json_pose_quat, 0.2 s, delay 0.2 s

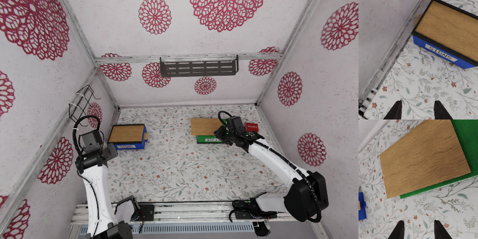R 350 -155 179, 60 28 -74, -29 -79 -54, 34. L 227 419 233, 51 30 -80, 48 -88 -2, 39. Camera -115 52 888, 64 1 -77, -2 -100 -3
{"right": {"position": [0.350, -0.155, 0.179], "rotation": [0.226, -0.906, 0.227, -0.276], "gripper": 0.034}, "left": {"position": [0.227, 0.419, 0.233], "rotation": [0.086, -0.921, -0.233, -0.301], "gripper": 0.039}}

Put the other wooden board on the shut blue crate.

{"right": {"position": [0.343, -0.113, 0.197], "rotation": [0.356, -0.747, 0.405, -0.389], "gripper": 0.037}, "left": {"position": [0.206, 0.423, 0.229], "rotation": [0.077, -0.920, -0.248, -0.294], "gripper": 0.038}}
